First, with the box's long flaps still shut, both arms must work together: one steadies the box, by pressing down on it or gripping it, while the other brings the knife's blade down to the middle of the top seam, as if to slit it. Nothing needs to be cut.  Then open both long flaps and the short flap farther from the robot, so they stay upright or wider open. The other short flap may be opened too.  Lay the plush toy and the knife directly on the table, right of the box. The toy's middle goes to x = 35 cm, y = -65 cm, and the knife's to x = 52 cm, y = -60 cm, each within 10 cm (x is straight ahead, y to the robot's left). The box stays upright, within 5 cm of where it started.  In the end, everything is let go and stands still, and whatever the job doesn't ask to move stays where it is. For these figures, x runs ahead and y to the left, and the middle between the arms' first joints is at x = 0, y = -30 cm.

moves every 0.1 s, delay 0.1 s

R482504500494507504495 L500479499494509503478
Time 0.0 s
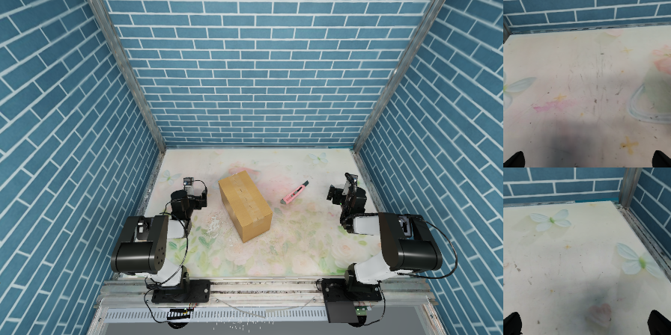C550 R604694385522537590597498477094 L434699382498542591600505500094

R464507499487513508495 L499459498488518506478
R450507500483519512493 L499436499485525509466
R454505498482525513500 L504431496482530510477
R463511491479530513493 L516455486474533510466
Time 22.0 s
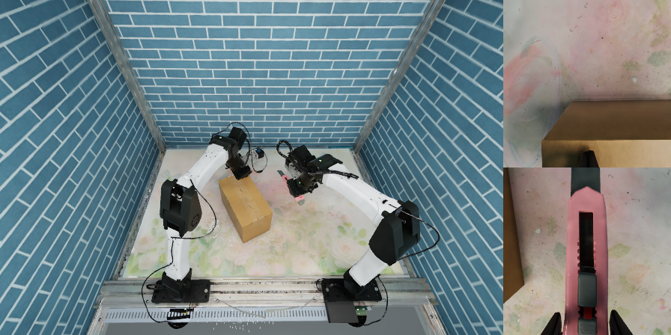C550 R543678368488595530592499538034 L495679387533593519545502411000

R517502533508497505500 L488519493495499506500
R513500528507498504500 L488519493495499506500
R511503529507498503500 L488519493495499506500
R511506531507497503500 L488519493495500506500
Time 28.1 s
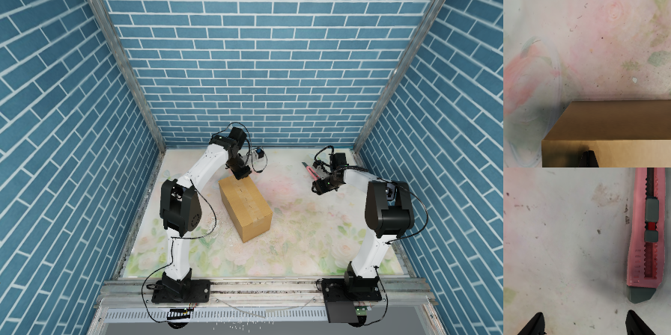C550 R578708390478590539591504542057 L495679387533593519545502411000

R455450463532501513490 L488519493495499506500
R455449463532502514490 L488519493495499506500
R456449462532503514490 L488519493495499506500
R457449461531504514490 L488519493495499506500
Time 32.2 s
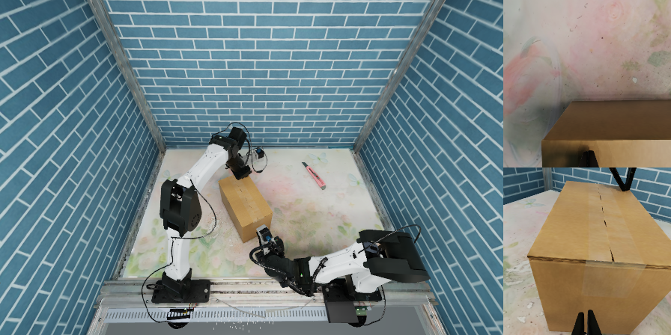C550 R504685328455524586588495547000 L495679387533593519545502411000

R497486500501502506500 L489519493495499506500
R497488500501501505500 L488519493495499506500
R498490500500501504500 L488519493495499506500
R498491500500501504500 L488519493495499506500
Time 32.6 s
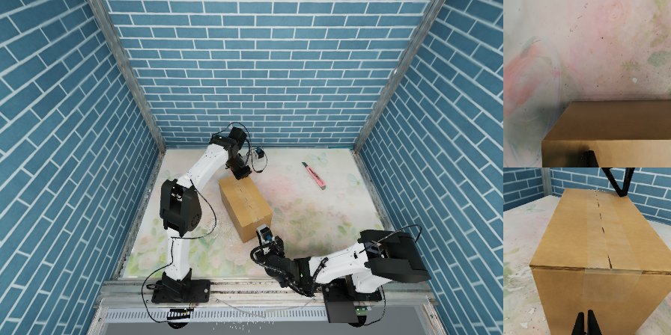C550 R503683328456522587589497546000 L495679387533593519545502411000

R498491500500501503500 L488519493495499506500
R498491500500501503500 L488519493495499506500
R495493507 L488519493495500506500
R492495514500499503500 L488519493495499506500
R490495518 L488519493495499506500
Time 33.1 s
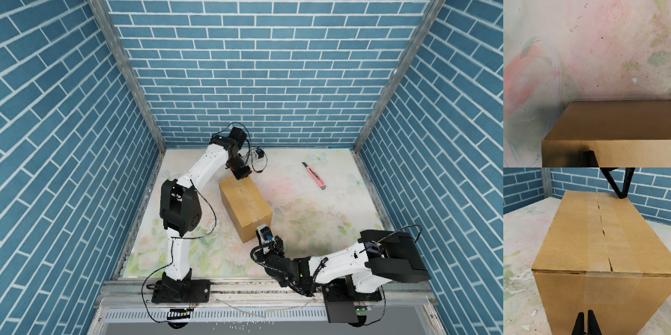C550 R503682329456521587589498546000 L495679387533593519545502411000

R488497518 L488519493495499506500
R486494511500496501500 L488519493495499506500
R486491508500496500500 L488519493495499506500
R488487505500497500500 L488519493495499506500
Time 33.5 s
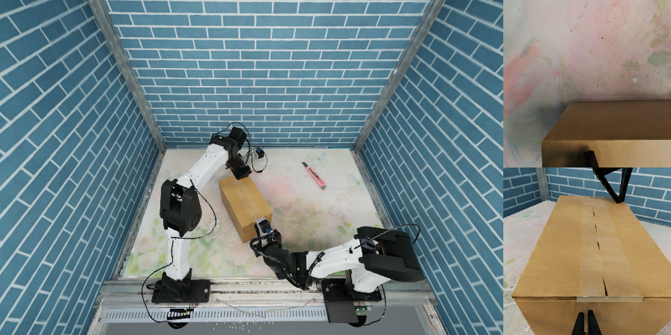C550 R502682334456521587589500545000 L495679387533593519545502411000

R490485504 L488519493495499506500
R492482504 L488519493495499506500
R493478504 L489519492495500506500
R492473504 L489519492495500506500
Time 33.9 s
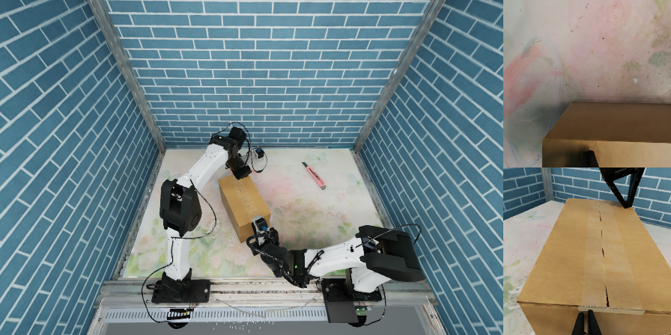C550 R499679335455522586588499547000 L495679388533593519545502411000

R491474503 L489519492495500506500
R494478498 L489519492495500506500
R498483493 L489519492495499506500
R507490490 L489519492495499506500
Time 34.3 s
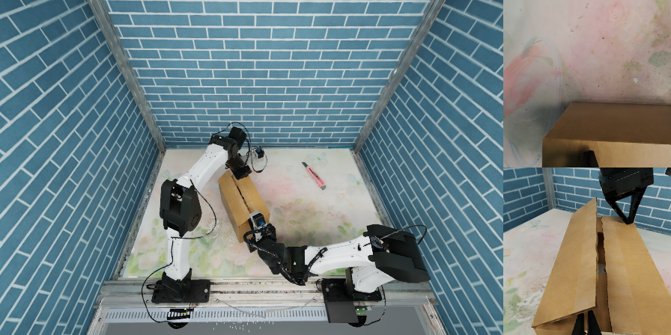C550 R496673335454521587589501547000 L495679388533593519545502411000

R513494488 L489519492495500506500
R518501498 L489519492495500506500
R523511509 L489519492495500506500
R511513522 L489519492495499506500
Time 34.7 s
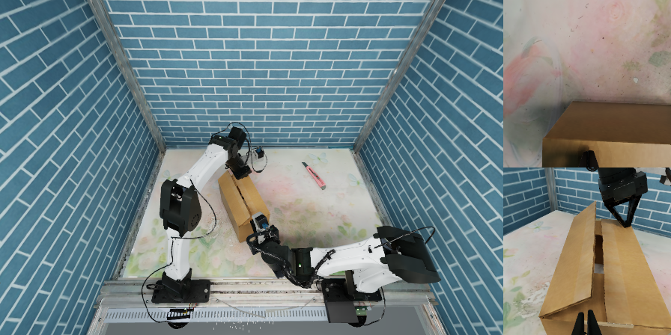C550 R499671333454520586588500547000 L495679388533593519545502411000

R496506530 L489519492495499506500
R478493521 L489519492495500506500
R466486509501496501500 L489519492495500506500
R458477494501493502500 L489519492495500506500
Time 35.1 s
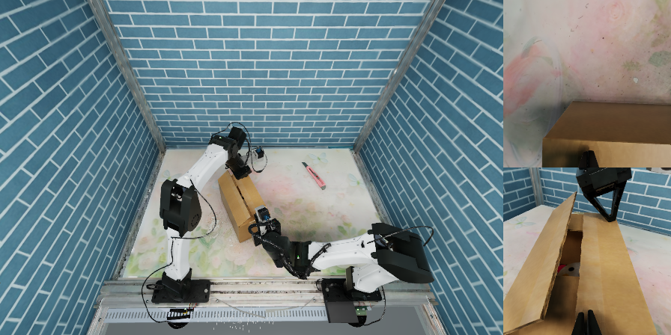C550 R500674341458522588590499543000 L495679388533593519545502411000

R457478484501492501500 L489519492495499506500
R457490478500489498500 L489519492495499506500
R457500476500487496500 L489519492495500506500
R461514478499486495500 L489519492495500506500
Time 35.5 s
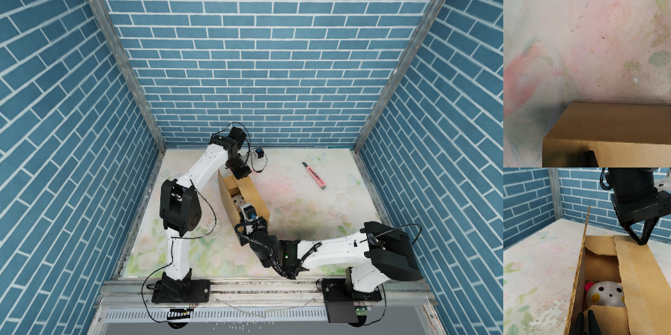C550 R487666337451518585587503549000 L495679388533593519545502411000

R462522479500486496500 L489519492495500506500
R484513480500489497500 L489519492495500506500
R504498480500492500500 L489519492495499506500
R530481478499495501500 L489519492495499506500
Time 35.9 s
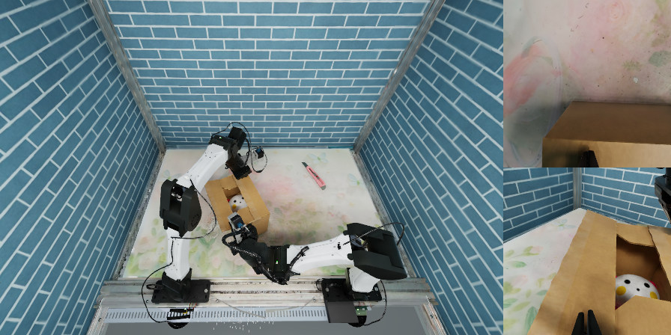C550 R479673332444522580581498558000 L494679388533593519545502411000

R549473476498498501500 L489519492495500506500
R559474478494501498500 L489519492495500506500
R563483482490504493500 L489519492495500506500
R565499487484507486500 L489519492495499506500
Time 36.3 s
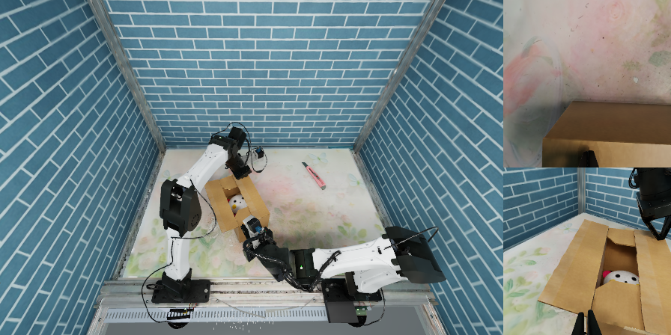C550 R492661324440521577579504561000 L494679388533593519545502411000

R568511489480508480500 L489519492495499506500
R569512490478509477500 L489519492495500506500
R573510489477509477500 L489519492495500506500
R576511488476508477500 L489519492495500506500
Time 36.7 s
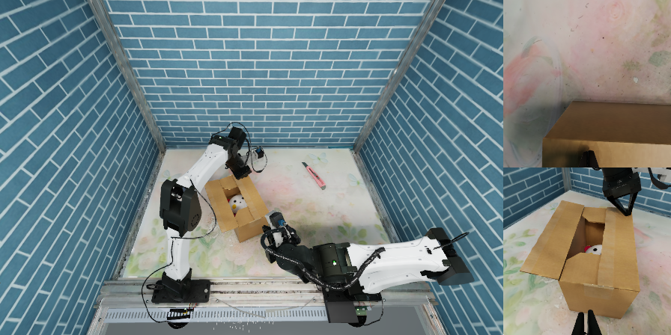C550 R509657320448540576584506554000 L494679388533593519545502411000

R578513486476508476500 L489519492495500506500
R559515489482506480500 L489519492495499506500
R540515492488504485500 L489519492495499506500
R524516495493502489500 L489519492495500506500
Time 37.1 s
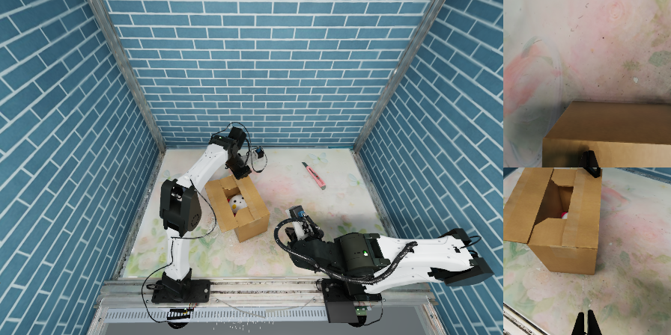C550 R526656317460560569588504548000 L494679388533593519545502411000

R515511496495501492500 L489519492495500506500
R510506497497500495500 L489519492495500506500
R508504498498500496500 L489519492495500506500
R506503499498500497500 L489519492495500506500
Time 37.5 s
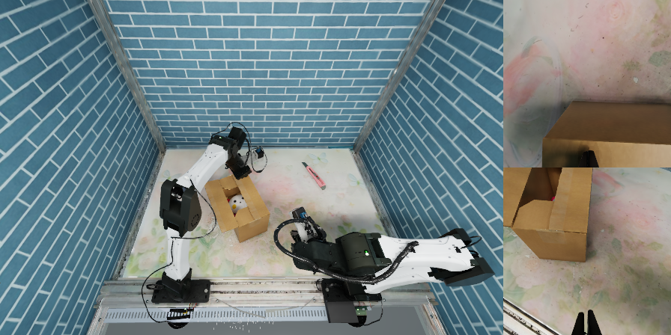C550 R530659317464565567589501547000 L494679388533593519545502411000

R506502499498500497500 L489519492495500506500
R505502499 L489519492495499506500
R505502499 L489519492495499506500
R505502499 L489519492495500506500
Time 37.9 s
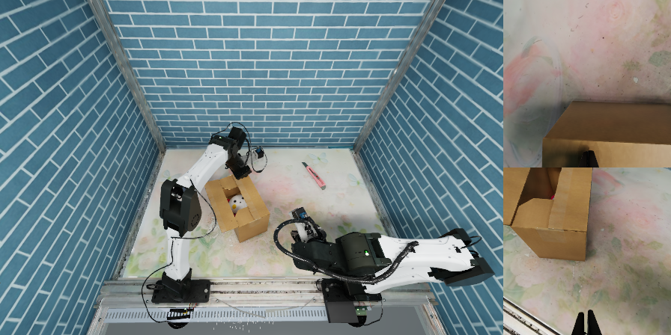C550 R530659316464565567588501547000 L494679388533593519545502411000

R505501499 L489519492495500506500
R505501499 L489519492495500506500
R505501499 L489519492495499506500
R505501499 L489519492495499506500
R505501499 L489519492495500506500
R504501499 L489519492495500506500
R503501500 L489518492495500506500
R502501500 L489519492495500506500
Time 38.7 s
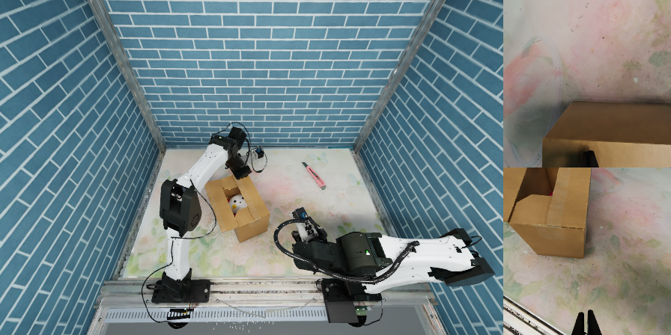C550 R531659316465566566588500547000 L494679388533593519545502411000

L489519492495499506500
L489519492495500506500
L489519492495500506500
L487504488498501500500
L485489483501503495500
L483481472503504491500
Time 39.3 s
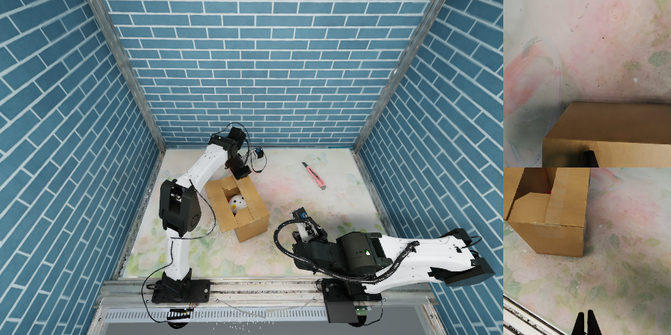C550 R531660316465567566588499547000 L494679387534592519545502411000

L482474463505505488500
L486477450508504486500
L490481443511504485500
L495493450511503487500
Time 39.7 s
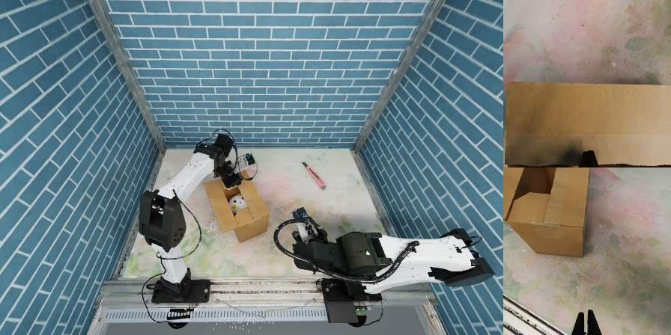C550 R531660316466567566588499547000 L487677373542589517544497410000

L499502466510502488500
L504513488509501491500
L505522500507501494500
L510517508506500496500
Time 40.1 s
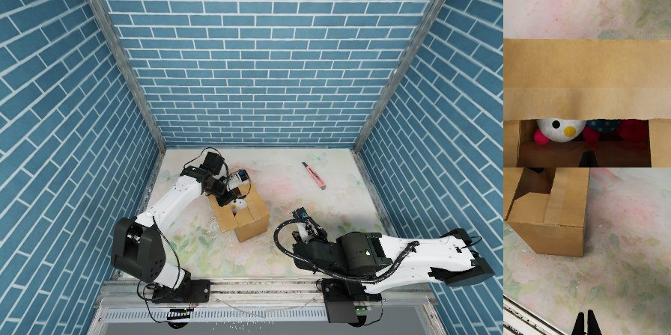C550 R531660316466567566588499547000 L485680360550585520542497409000

L514509511506500496500
L519503514506500497500
L521504512504500498500
L516502508503500499500
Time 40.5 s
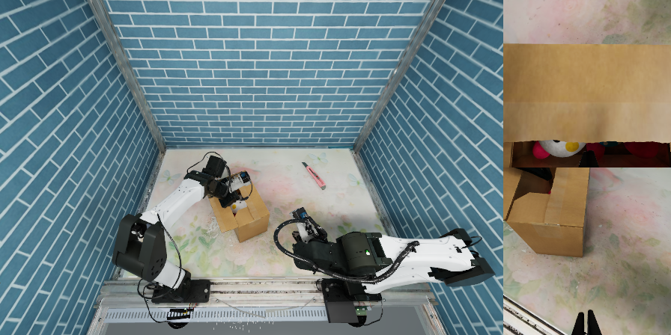C550 R531660316466567566588499547000 L488684362552583522542498409000

L508498508504499499500
L504487509505499499500
L505479510505499499500
L507474510505499500500
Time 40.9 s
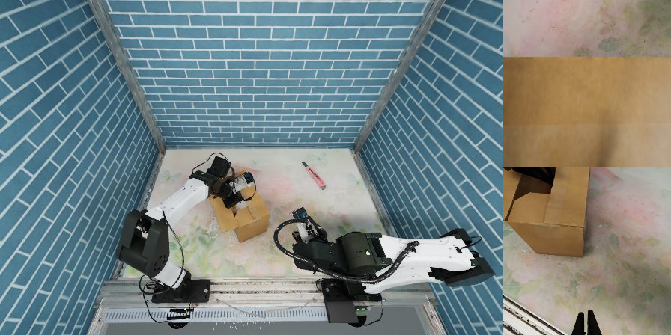C550 R531660316466567566588499547000 L491684363552582521541497409000

L509474508503499500500
L511479506
L511483505
L515486506
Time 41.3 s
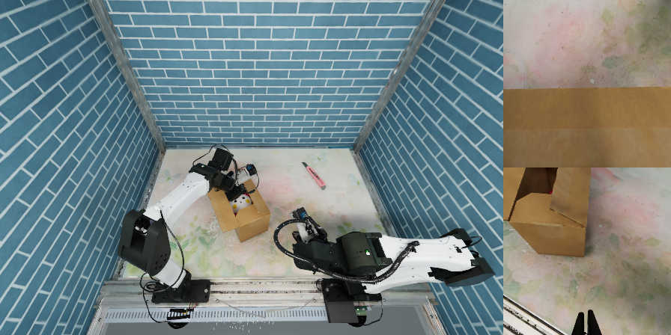C550 R531660316466567566588499547000 L494676366554581524541500409000

L518486507
L526488511
L531489514
L534497517
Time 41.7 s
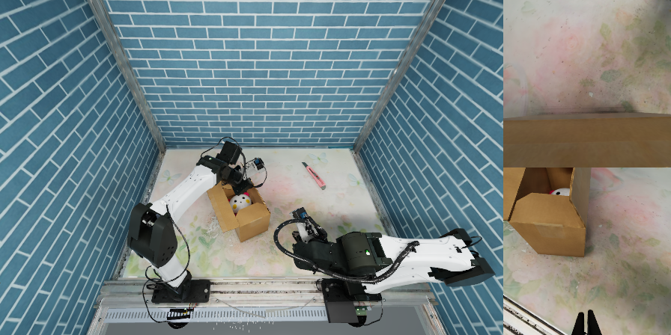C550 R531660316466567566588499547000 L502671369554581523540499409000

L535503517501498502500
L530513516501497502500
L526518515502497501500
L503505507503497501500
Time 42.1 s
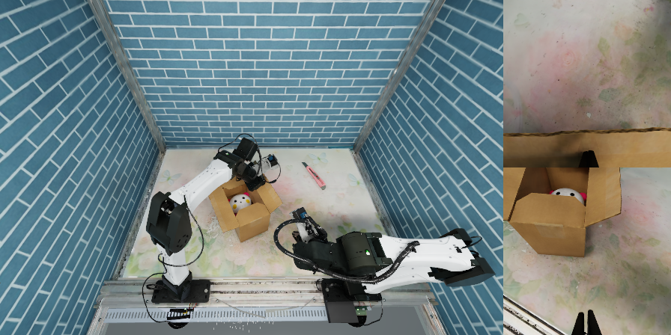C550 R531660316466567566588499547000 L513674373552583521540498408000

L484489500504498501500
L463482490502498506500
L448481480500499511500
L437489474496500517500
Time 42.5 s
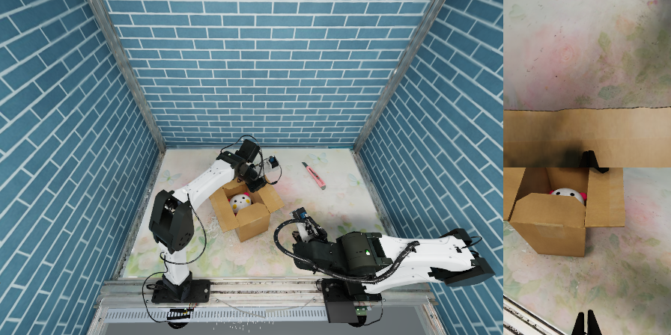C550 R531660316466567566588499547000 L511675372550584520541497409000

L435500469493501522500
L452505475494501519500
L470503483497501513500
L483497491501501507500
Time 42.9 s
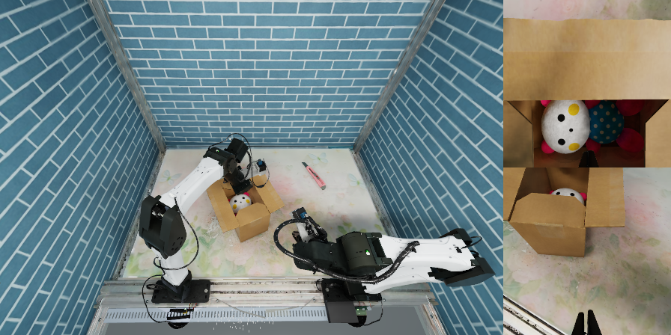C550 R531660316466567566588499547000 L496675366536592514542497409000

L489493496503501504500
L492492497504501502500
L493492498504501502500
L493492498504501501500
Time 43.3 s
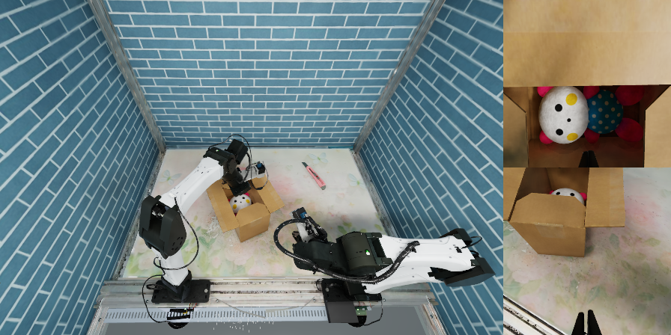C550 R531660316466567566588499547000 L494675364532594512541497409000

L493491498504500501500
L493492498503500501500
L493492498503500501500
L493492498503500501500
L494491499504500501500
L494491499504500501500
L494492499503500501500
L495494499
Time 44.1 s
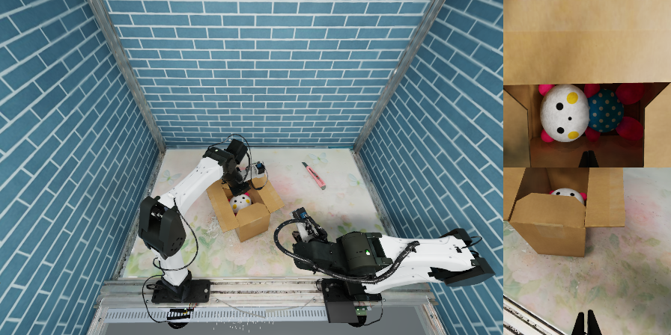C550 R531660316466567566588499547000 L494675364532594513541498409000

L495495499
L496494500
L496494500503500501500
L496494500503500501500
L496494500503500501500
L496494500
L496494500
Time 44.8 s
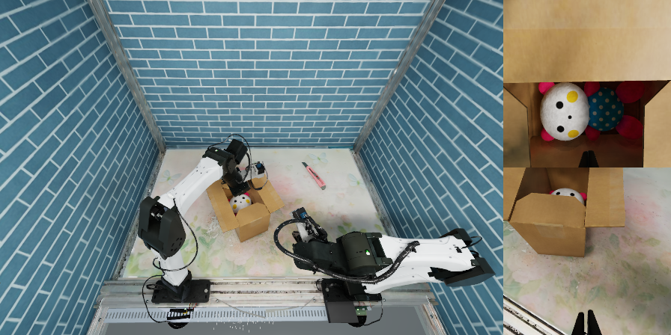C550 R531660316466567566588499547000 L493675364531594513541498409000

L497495500
L498496499
L498499499
hold
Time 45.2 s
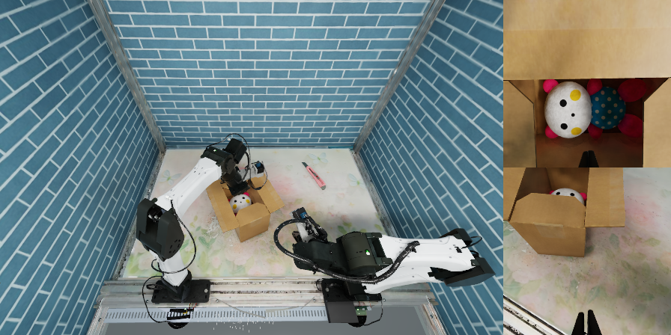C550 R531660316466567566588499547000 L493673364531594515541501409000

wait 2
L502506495489500495500
L505510491478500490500
L509514488469500485500
L514519485463500483500
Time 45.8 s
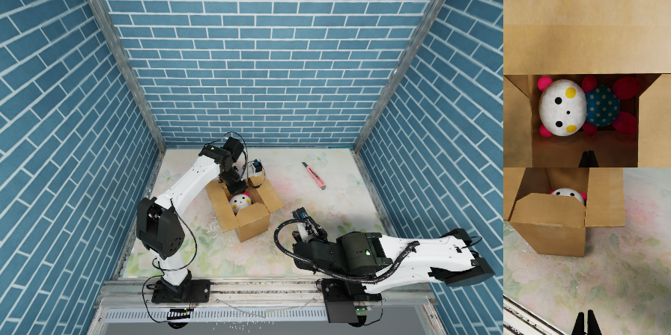C550 R531660316466567566588499547000 L492673364535593508542492410000

L516522479461501482500
L517519476461502482500
L517520476470501485500
L517523477478501488500
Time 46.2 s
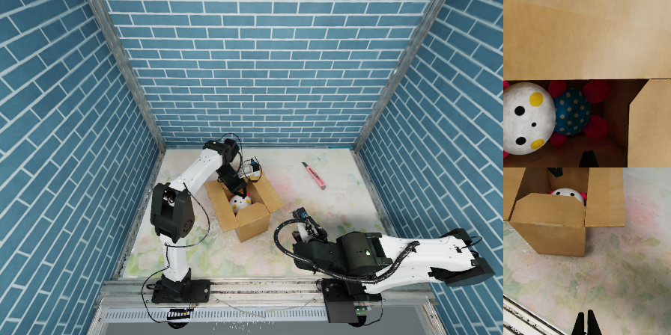C550 R531660316466567566588499547000 L494680361548585479540458418000

L516525475485501491500
L515528478490501494500
L514519482494500495500
L516507484497500495500
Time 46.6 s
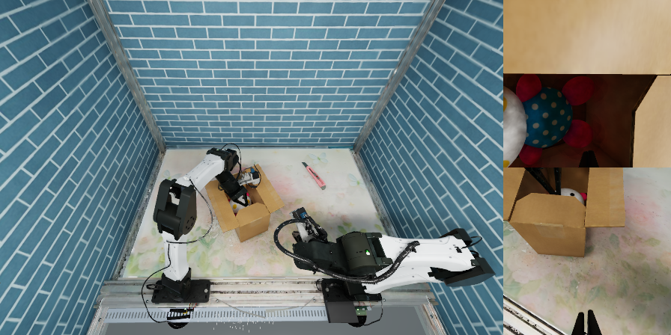C550 R531660316466567566588499547000 L496688354551579467538445425000

L515495488498499495500
L512489491498499495500
L510485491497499496500
L509483490496499497500
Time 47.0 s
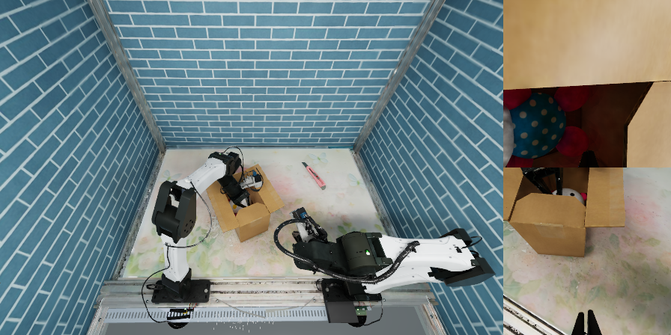C550 R531660316466567566588499547000 L498688352552579469537446424000

L510478488496500497500
L510474486496500497500
L509472484499500498500
L508472483501500500500
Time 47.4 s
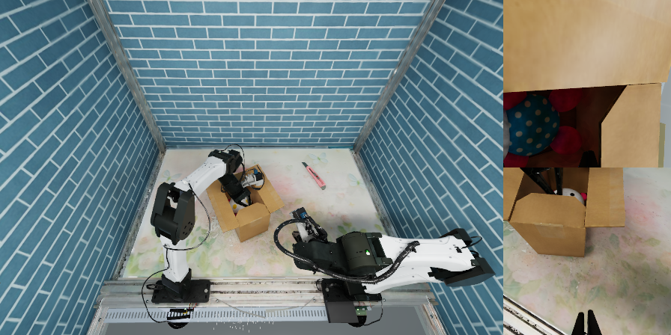C550 R531660316466567566588499547000 L499684352553579470536447424000

L508472480504500503500
L508474479507500505500
L509479474509499507500
L511484472511498508500
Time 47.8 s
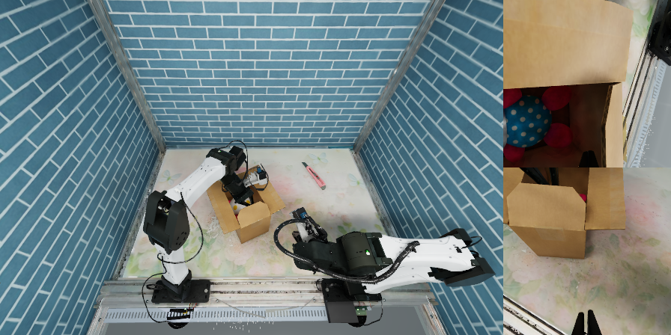C550 R531660316466567566588499547000 L502675347552582477536454418000

L512497468510497509500
L515508468510497509500
L513515477508496507500
L512517487507495505500
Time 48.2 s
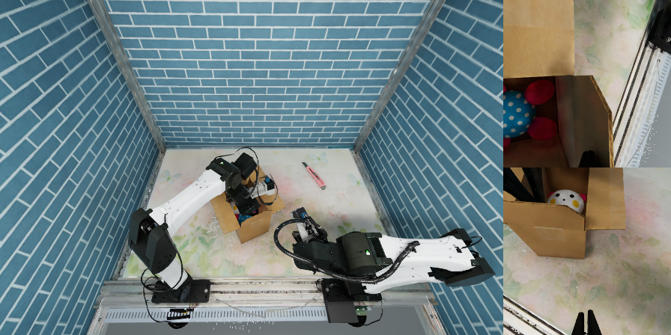C550 R531660316466567566588499547000 L505671335545588486536468413000

L504508507511495505500
L498499521515495505500
L489490538521497506500
L484483549526498507500
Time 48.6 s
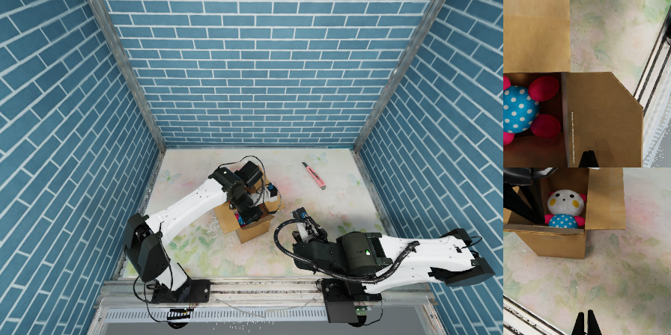C550 R531660316466567566588499547000 L505673334539592496541479411000

L480488559521499506500
L476498565515500505500
L475509567507501505500
L477520565502503505500
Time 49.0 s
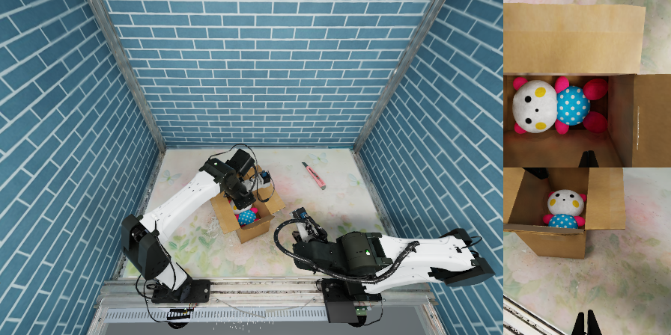C550 R531660316466567566588499547000 L497668351534593515544498410000

L488519543500504504500
L497513520499505502500
L505505504500505500500
L508503501500504499500
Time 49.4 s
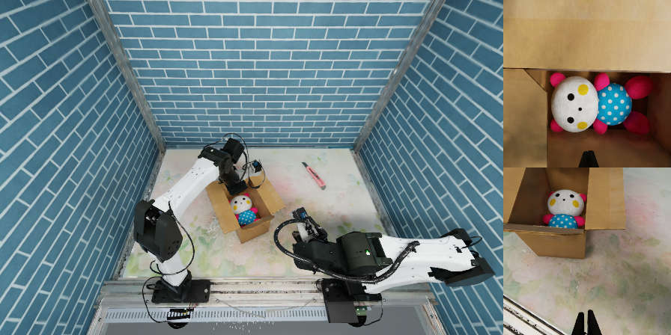C550 R531660316466567566588499547000 L490672365530594517545502411000

L507504501499503499500
L507504501
L507504501
L507504501
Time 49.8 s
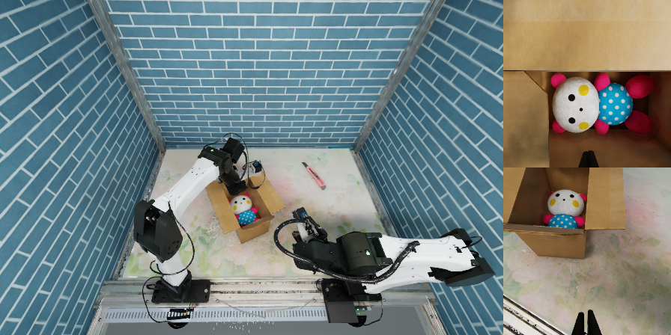C550 R531660316466567566588499547000 L490672365530594517543502410000

L507504501
L507504501
L506503501
L505503501
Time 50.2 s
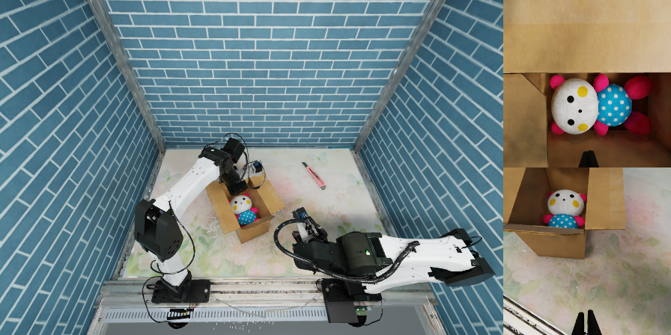C550 R531660316466567566588499547000 L491673365531594516543501410000

L503501501
hold
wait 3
L501505504511500505500
L500509507522500510500
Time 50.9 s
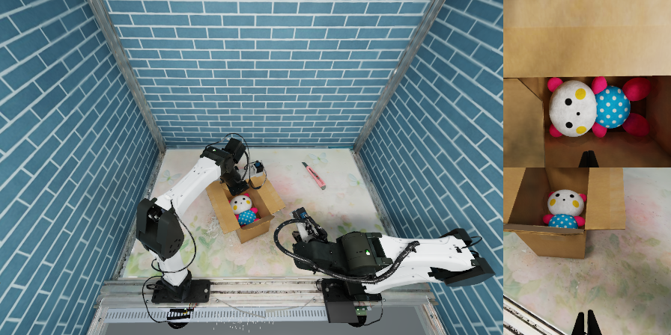C550 R531660316466567566588499547000 L492673365531594516542501409000

L497513510531499514500
L492506516538497515500
L490499526541496514500
L490497530542495513500
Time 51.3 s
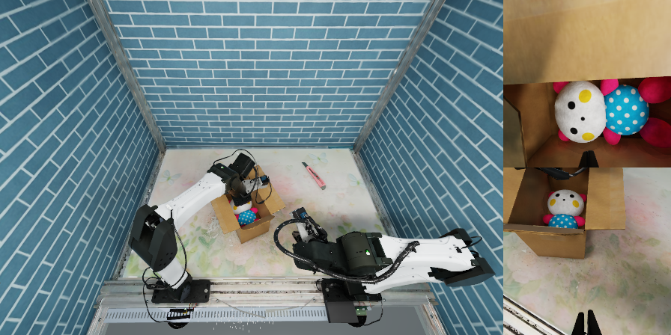C550 R531660316466567566588499547000 L493681363520592534535526410000

L490503532534495510500
L489507531526495506500
L488506532519495502500
L488508530514496500500
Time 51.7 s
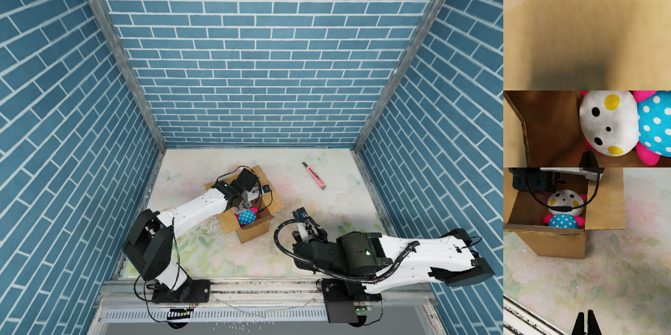C550 R531660316466567566588499547000 L492686368511582556530551419000

L488505528510496500500
L487503526507496501500
L489498519505496501500
L491492513505497500500
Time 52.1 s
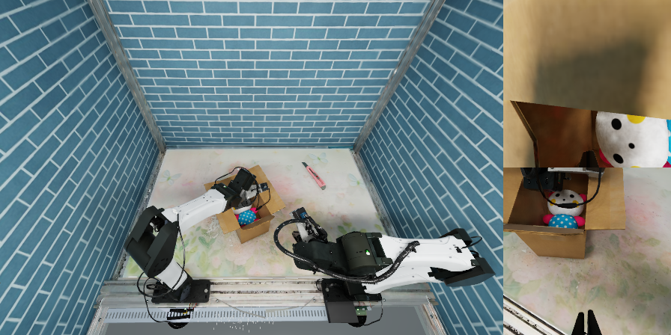C550 R531660316466567566588499547000 L490689374511578561530556423000

L493484512505497500500
L493477513505497499500
L492472514504497499500
L489473513503497500500
